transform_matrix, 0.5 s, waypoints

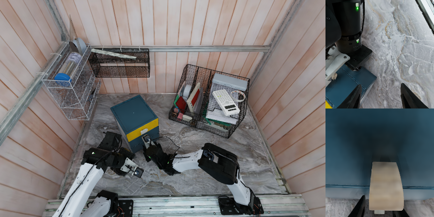R 303 150 45, 75 48 -45, 55 -84 2, 38. L 165 208 143, 23 -40 -89, -79 46 -41, 58. Camera -111 66 888, 63 -1 -78, -2 -100 0
right matrix: 0.370 0.547 0.751 0.303 0.258 -0.837 0.483 0.150 0.893 0.015 -0.451 0.045; gripper: 0.038
left matrix: -0.573 -0.787 0.229 0.165 -0.793 0.461 -0.399 0.208 0.208 -0.410 -0.888 0.143; gripper: 0.058

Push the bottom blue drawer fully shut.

right matrix: 0.366 0.550 0.750 0.308 0.253 -0.835 0.489 0.154 0.895 0.011 -0.445 0.042
